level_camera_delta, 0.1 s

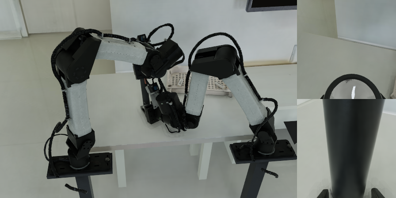R -6 854 1015, -53 31 79, 83 -2 56, 45. L -27 687 1045, -29 48 83, 93 -5 36, 48. Camera 876, 0 63 78, 100 0 0

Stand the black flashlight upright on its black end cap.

R512494481499498501501 L502505495505500504489
